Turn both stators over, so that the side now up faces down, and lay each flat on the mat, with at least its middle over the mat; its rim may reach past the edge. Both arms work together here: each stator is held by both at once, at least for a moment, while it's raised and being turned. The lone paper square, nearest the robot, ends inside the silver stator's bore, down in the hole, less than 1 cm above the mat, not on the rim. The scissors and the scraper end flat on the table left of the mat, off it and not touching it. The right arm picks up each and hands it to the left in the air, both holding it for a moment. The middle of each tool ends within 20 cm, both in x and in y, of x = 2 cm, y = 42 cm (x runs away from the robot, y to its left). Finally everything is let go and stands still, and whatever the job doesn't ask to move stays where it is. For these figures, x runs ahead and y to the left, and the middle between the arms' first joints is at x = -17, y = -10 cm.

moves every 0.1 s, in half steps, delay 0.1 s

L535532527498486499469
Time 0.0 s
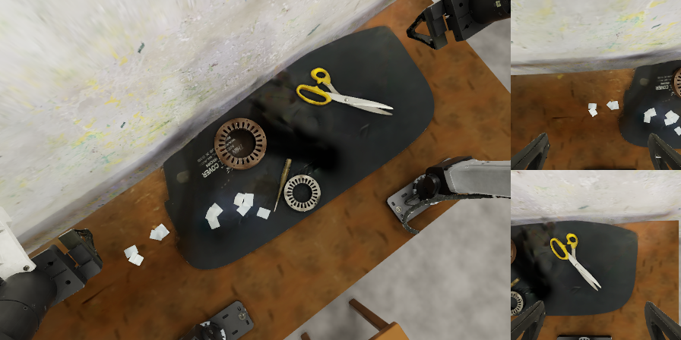C580 R577621339476589538584500555093 L430620242475588541585500553093

L571564557498472499469
L598588578499460497483
L587584581504442500500
L571576585509430505500
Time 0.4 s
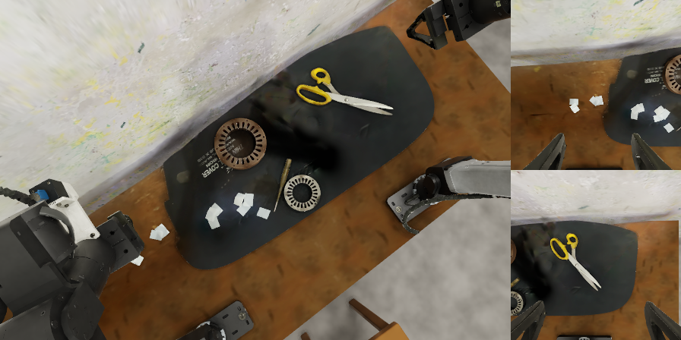C580 R577621339476589538584500555093 L449634253477591534583500555063

L567580588510426506500
L570588591509424505500
L573590589509426505500
L576588588510426503500
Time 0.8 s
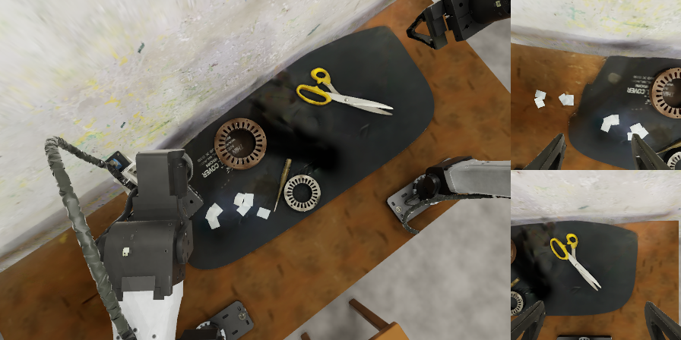C580 R577621339476589538584500555093 L463647265469592526569503573063

L579584587511430504500
L583576592514432504500
L586576591512434503500
L574578575510442503500
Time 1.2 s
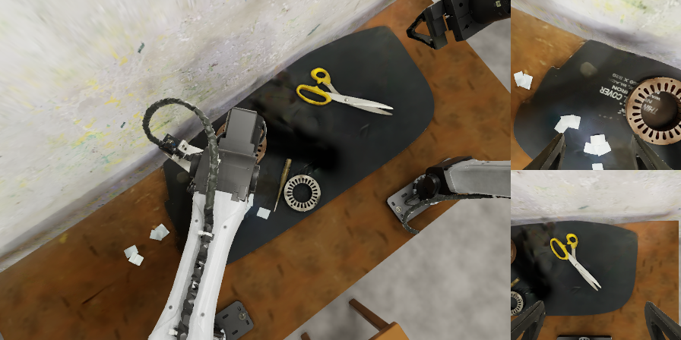C580 R577621339476589538584500555093 L479664280463592516546503589063

L561580558505448503500
L530576524501462505500
L509568508500472507500
L496550495499482506500
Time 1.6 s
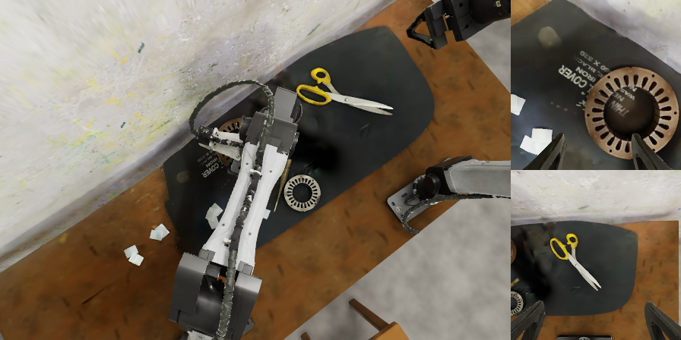C580 R577621339476589538584500555093 L491678290462592511527499596063

L488540493499490506500
L485530489496494507500
L486522488493496508500
L488514489493496508500
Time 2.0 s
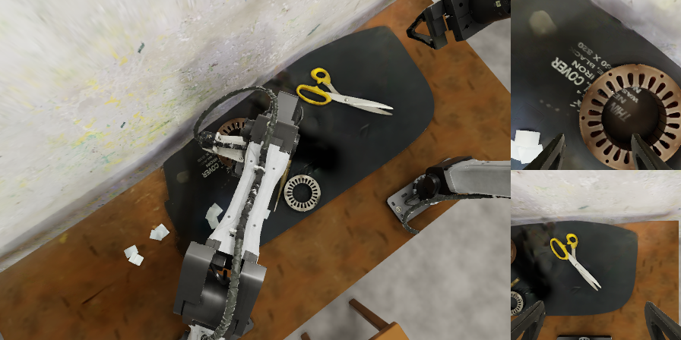C580 R577621339476589538584500555093 L492682291462592512522497597063

L486512488493498508500
L486512488493498508500
L486512488493498508500
L487512486492498507500
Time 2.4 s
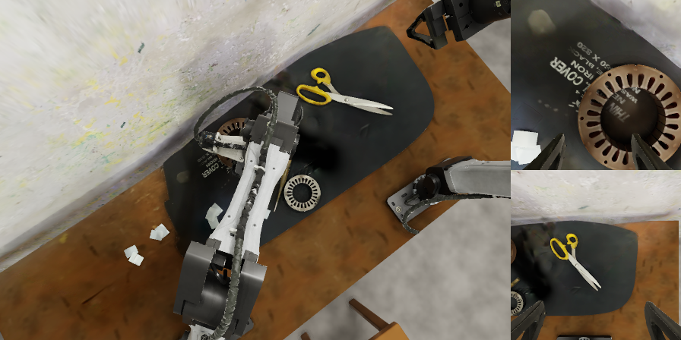C580 R577621339476589538584500555093 L492682291461591512522497598063

L489510487492498507500
L491504488493500505500
L493500492
L496496495
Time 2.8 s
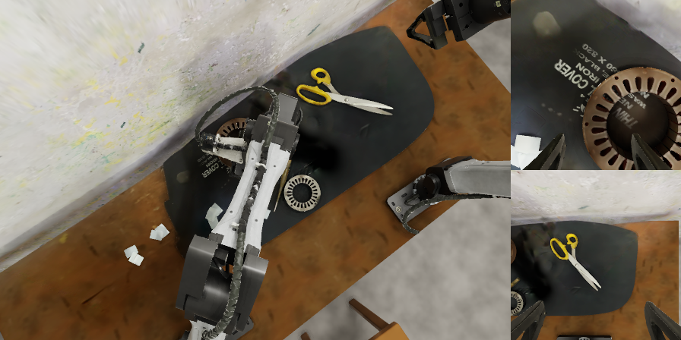C580 R577621339476589538584500555093 L491684290459591509521500598063

L498496499
L498498499
hold
hold
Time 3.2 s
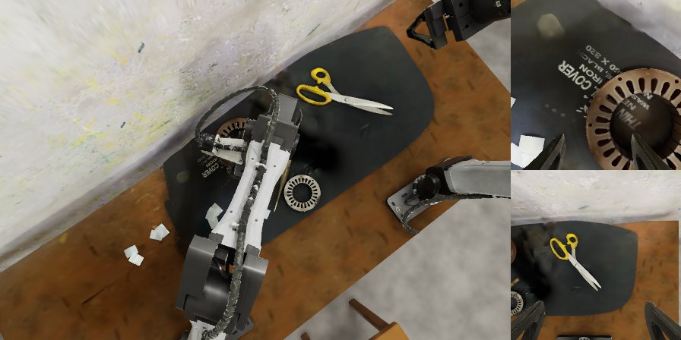C580 R577621339476589538584500555093 L490684289458590508521502598063

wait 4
L498514503
L495530504503500499500
L497536505
L499538509
L504530514
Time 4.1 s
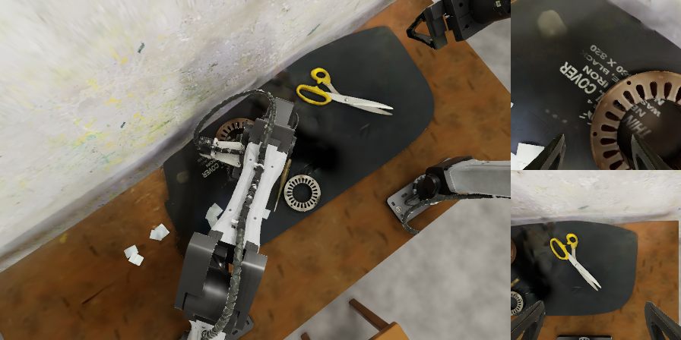C580 R577621339476589538584500555093 L489687288458590507521502598063

L504528514
L503524511
L502518508
L500514507
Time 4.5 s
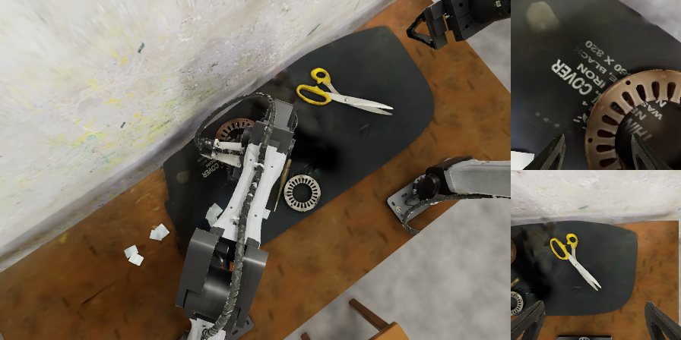C580 R577621339476589538584500555093 L489690289458591508521501598063

L501512505
L501512505
L502512504
L501510503
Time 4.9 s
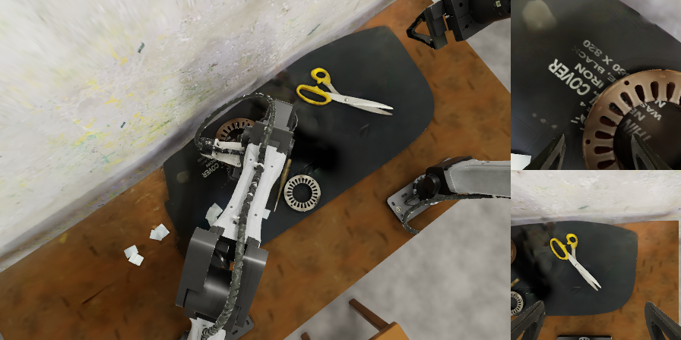C580 R577621339476589538584500555093 L489691290458591509521500598063

L501506503
R491504495502496504500
R482508492502492508500
R449522473509476521469 L500500500500500500460
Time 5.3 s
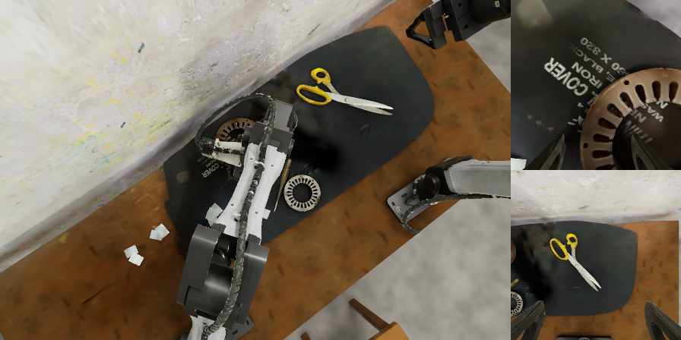C580 R576623339475590537583500555093 L489692290458591509521500598063

R415524455516462537469 L500498500500500500460
R379530437524446554483 L500476500500500500460
R358524438532438565500 L502456497498500499470
R344522442534434573500 L502416497498500499471
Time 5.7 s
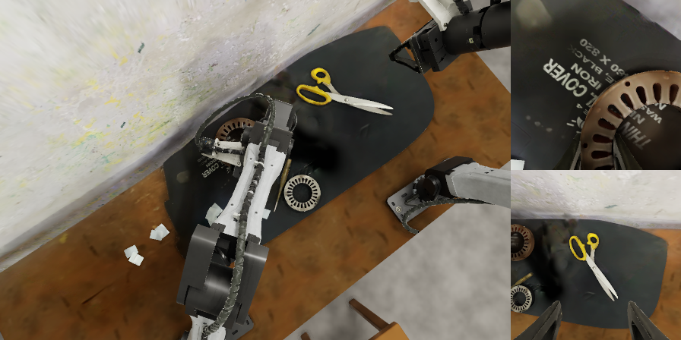C580 R566632330457584534572509569062 L489691290458590509520500598030

R337516447535432576500 L504378498499502497471
R337508449535434576500 L506358497505500487490
R342498450535436578500 L509346505517496475490
R352486451534440577500 L511354502526492451490
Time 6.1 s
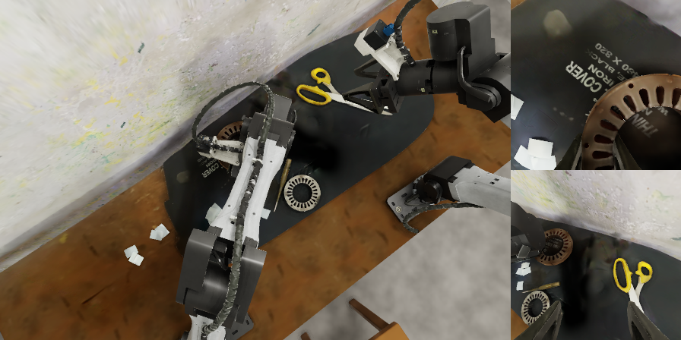C580 R545646319426564520541519589062 L489686287460592500522510597029

R362476455534444577500 L510354494534486430490
R372470458531448574500 L514358492540484415490
R381470454531450571500 L523372488542484409490
R391464453530452568500 L538388494541488401490
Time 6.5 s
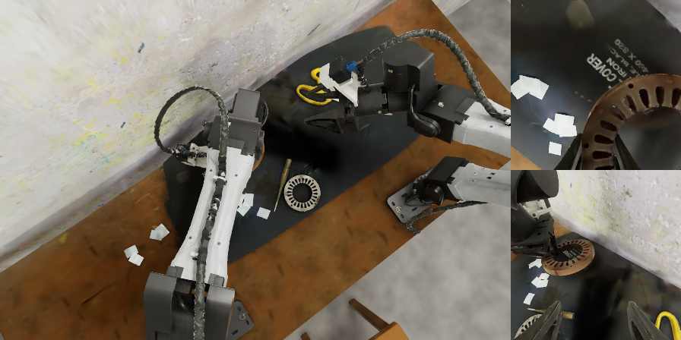C580 R526654311408540502510519598062 L487675281488599499513502599029

R396460451528454567500 L552396502543492398490
R402452454527462562500 L558392511548494394490
R405448456523468555500 L561382515553494392490
R420436467519478543500 L563370518557494390490
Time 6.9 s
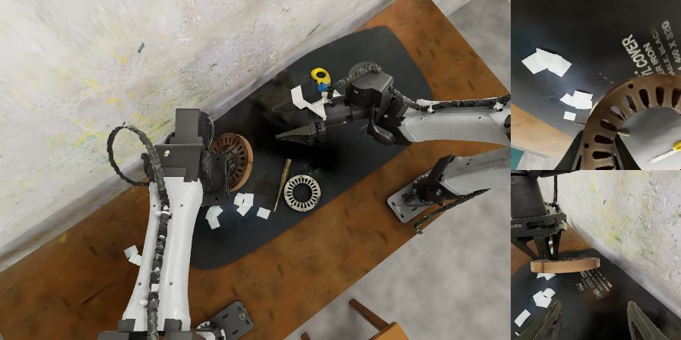C580 R509660302403519482484511598062 L486672272533594503497498600029

R429426479515488534500 L564360521561494387490
R454434492511494525500 L564360526562496397490
R472456496507498516500 L562360529562500409490
R486480501500500507500 L556366535561504431490
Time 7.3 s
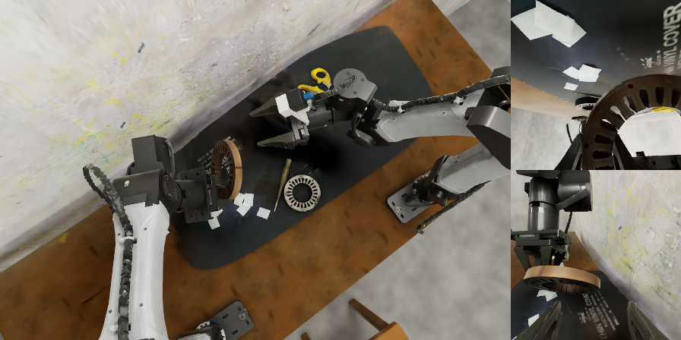C580 R501652300403507477477501597062 L489669268563576514482496598029

R489490503 L550368541558508448490
R488488500 L543374541556508459490
R490488501 L540378539553508464490
R490488501 L536382537552508466490
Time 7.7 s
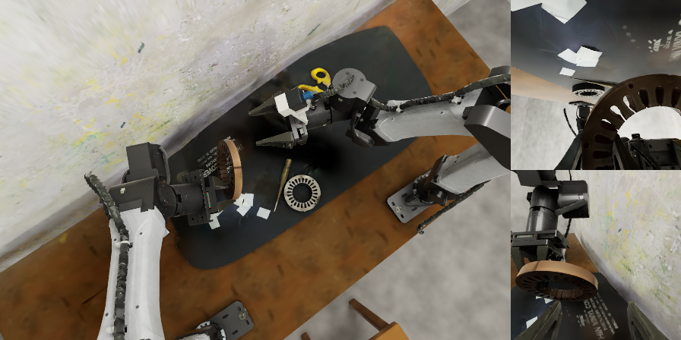C580 R500652300403507477477502597062 L490668268569570517481495598029

R495490501 L535382534551508467490
R497496501 L535388532549508468490
L533402526539508469490
L529422522529506470490
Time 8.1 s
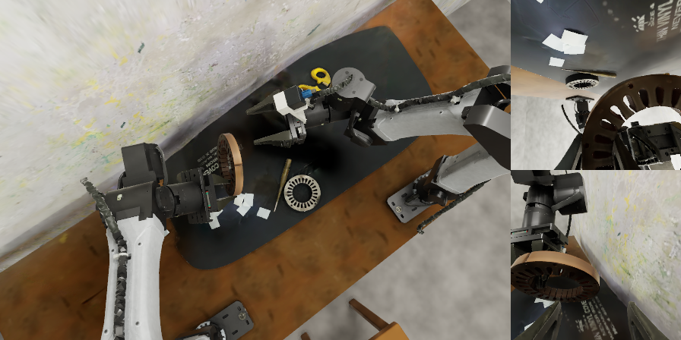C580 R499651300403505477477501597062 L491662271571566524482484597029

L525442517521506473490
L522458510512504475490
L520468505508504479490
L517474503506502482490
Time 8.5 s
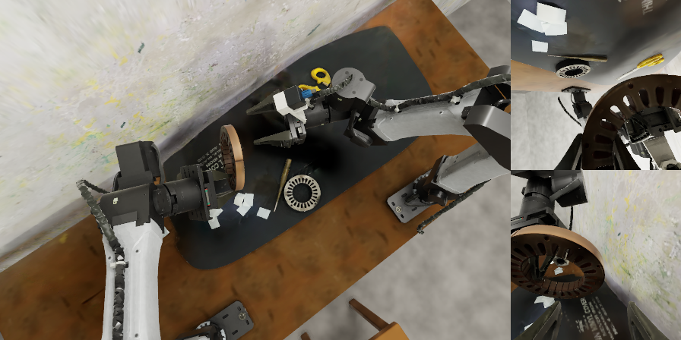C580 R499651300403505477477501597062 L493656273575559528482477596029

L512478503504502486490
L511484502503502490490
L506490501501500494490
L504496500
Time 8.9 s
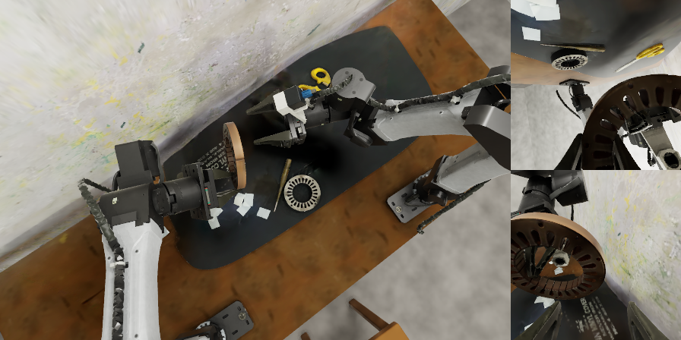C580 R499651300403505477477501597062 L495654273578555529482476595029

hold
hold
hold
R475494492501502503500
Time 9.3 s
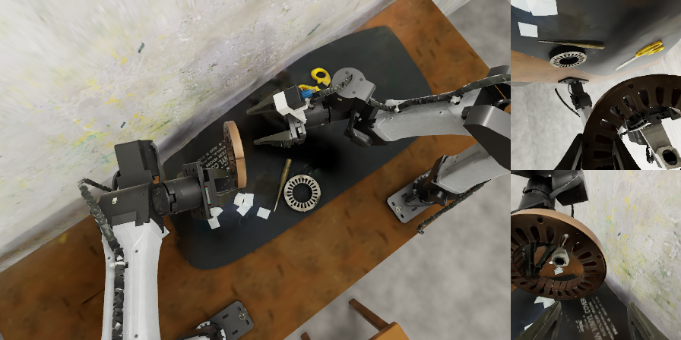C580 R499651300403505477477501597062 L495653273579554529481476595029

R451486485500502507500
R440484484500502507500
R447482492501504505500 L499504497
R464486502500506504500 L499504497
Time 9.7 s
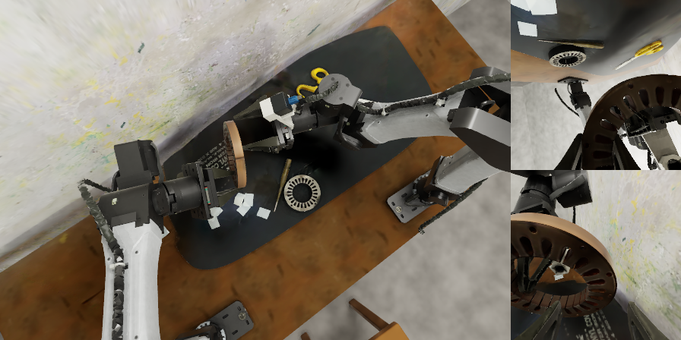C580 R491650296403503476476500597062 L495653274579554530481476595029

R474490506 L499504497
R484500504 L499504497
R489500503 L499504497
R494498503 L499504497
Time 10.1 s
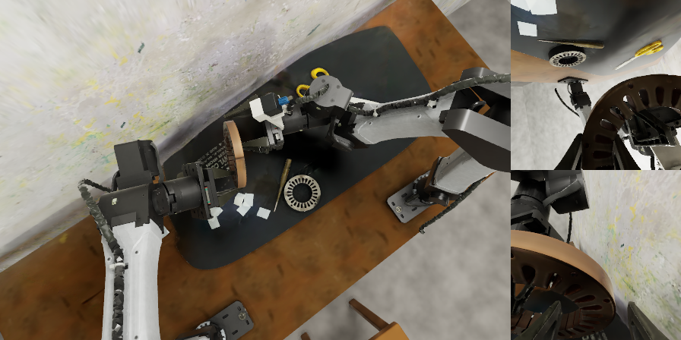C580 R488649296403502477477499597062 L495653274579554530481476595029

R494500503 L499504497
R496502502 L501504498
R496502502 L501504498
R497502501499500497460 L501504498
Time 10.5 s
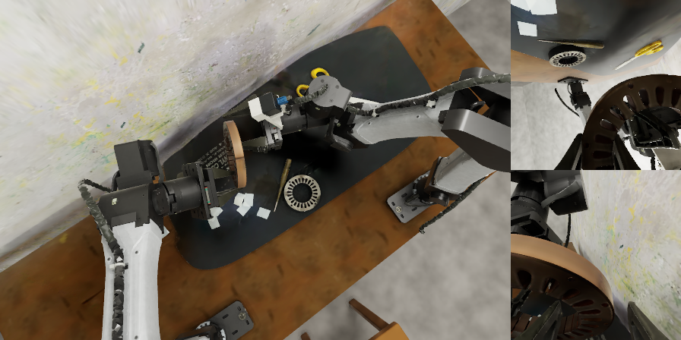C580 R488648296403502478478499597062 L495653274579554530481476595029

R497500501499500497460 L499504497
R499502502502500489460 L501504498500500493490
R500504500503500483472 L501504498502500485490
R501504498505498471472 L505502499504502472490
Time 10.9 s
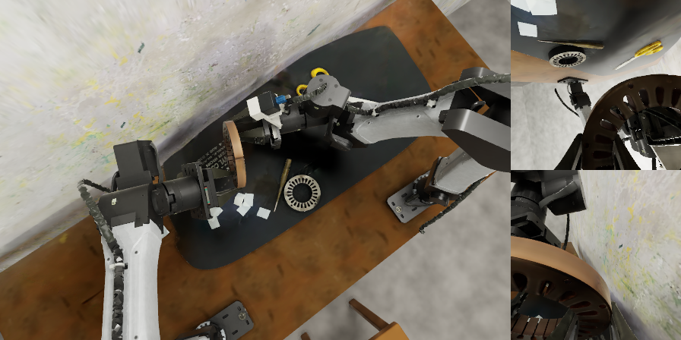C580 R487648297403503478478500598029 L494653273579554530480476595029

R505502499510500462472 L510498499509504461490
R507504500511500460490 L513498501511504458490
R511508502511500460490 L515502502511504458490
R512514503508500470490 L512506503506504466490
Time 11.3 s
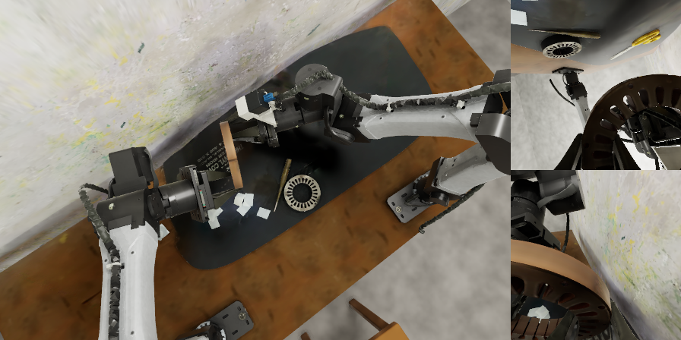C580 R486648296404518477477501597028 L494652273585542533476474594029

R512512503506502478490 L511504504502504473490
R514508504505502487490 L506502501499506481530
R514506504505502491490 L502504501499504486530
R521504503504500493490 L480508495498504487526
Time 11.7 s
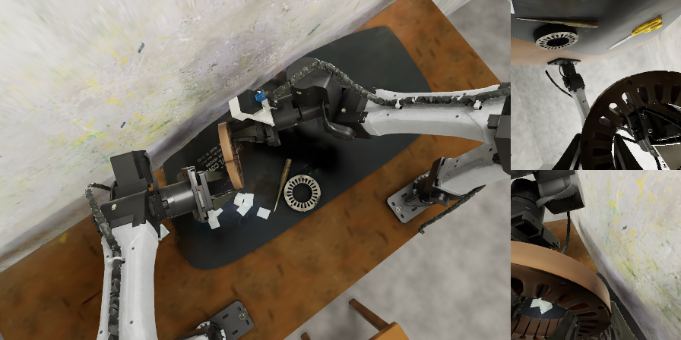C580 R487650296407530477477502597028 L495651274589531534474472592044

R521478508507500504490 L460528486485502494500
R540474514510500499490 L453532482482502494500
R558470515513498494490 L455536474478502494500
R582454518517494482490 L473560463463504499500
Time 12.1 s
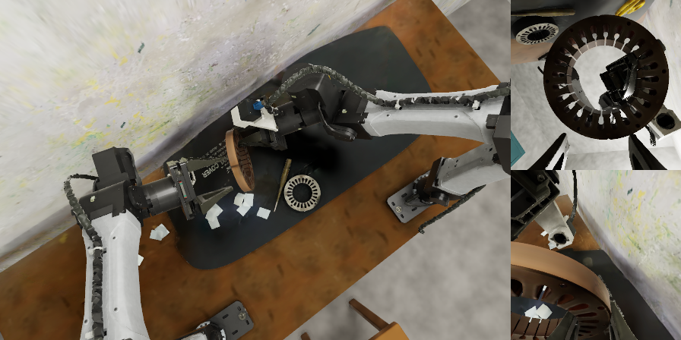C580 R494664297415549479480507598028 L487644276590521539473457586057

R591430518523490481490 L490578462453504501500
R602426515526484471490 L503578463450506503500
R608438514527482462490 L504574465451506504500
R616456514525482452490 L502576469450504503500
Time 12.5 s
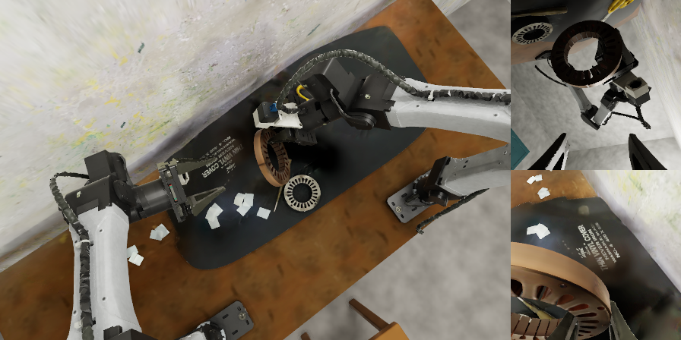C580 R512667301433573485480502598028 L486645275590519539473456585057

R629478513521482443490 L502576469450504503500
R639492511519484435490 L501572470451504504500
R644500512519486432490 L501564470458504508500
R646506511518488429490 L502550473466504510500
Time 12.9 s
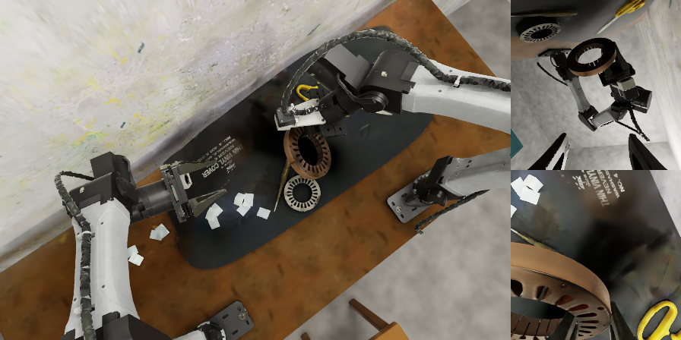C580 R533670306466594493474498596028 L486649274591521536472466590057

R648512512517490427490 L499536478475504511500
R641522512514494427490 L499524486485504510500
R632532512512496431490 L498518492491504508500
R604546505508496447490 L498512496496502507500
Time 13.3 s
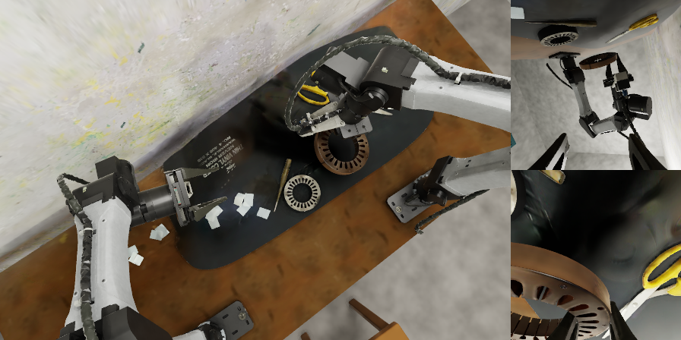C580 R549674309496600503470496595028 L486653272591526533474474593057

R584558495501498459490 L498506499
R560552489494498474490
R538538490495498485490 L499498502
R524516491495498493490 L500496504
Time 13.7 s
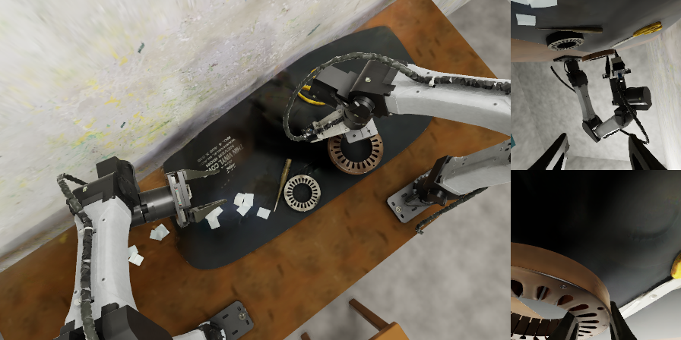C580 R558684310514599508469497595028 L486654271590529531475476594057

R523502488492498493490 L500496504
R527498486492498491490 L500496504
R532496481490498490490 L501496503
R534496481488498489490 L501496503
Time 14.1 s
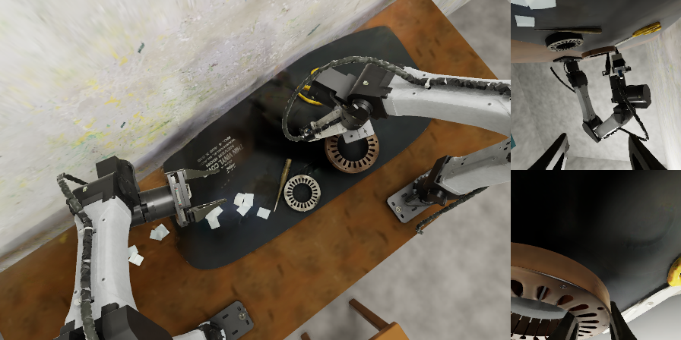C580 R557686312512599511469494595028 L486655271590529531475475594057

R535496479488498489490 L502494501
R535496479489500487490 L500494500
R531496479488500489490 L501494498
R525494480490500490490 L501494498
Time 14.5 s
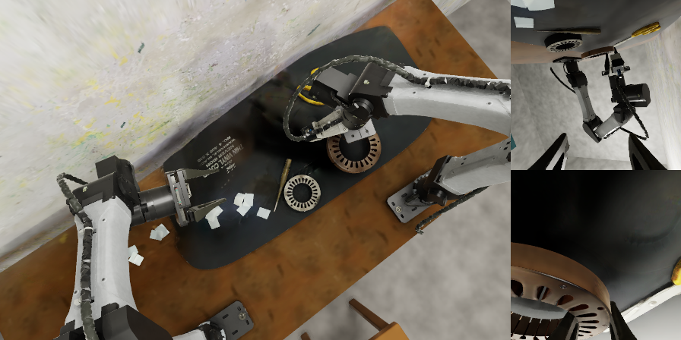C580 R559686311515599509469496595028 L486655271590529532475475594057

R518494485492500493490 L501494498
R510496490495500497490 L501494498
R504496493 L501494498
R501496498 L501496498
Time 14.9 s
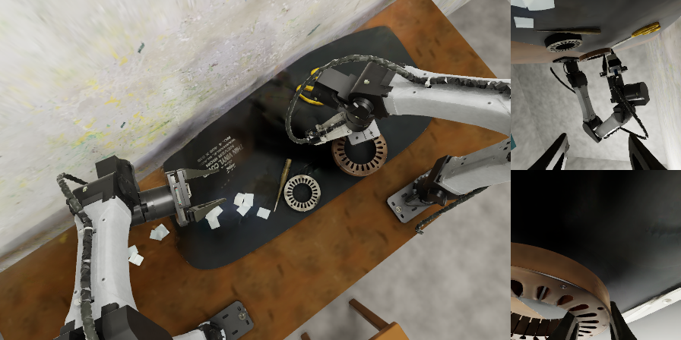C580 R561686309518598505468501595028 L486655271590529532475475594057

L501496498
hold
hold
hold
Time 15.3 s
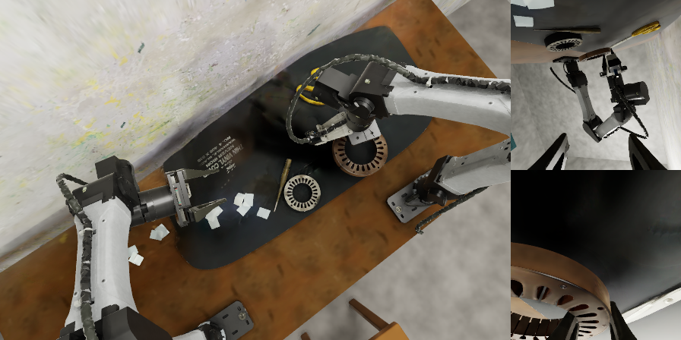C580 R561685309517598505469501595028 L486654271590529532475475594057

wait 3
R498516499504500498490
R497532501507500495490
R497540501507500495490
R493544505508500498490
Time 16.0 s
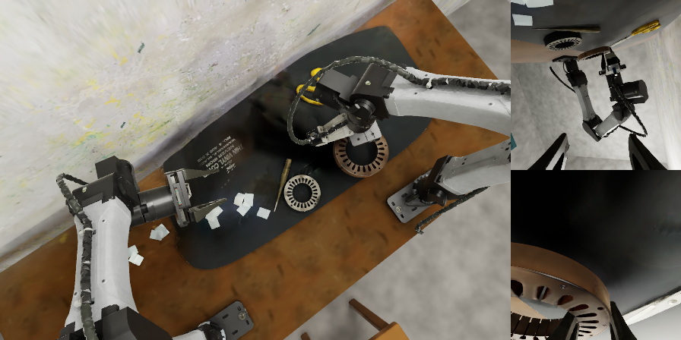C580 R562687309518598505468501595028 L486654271590529532475475593057

R488540509507500500490
R487536511507502500490
R488528509505502499490
R489522507
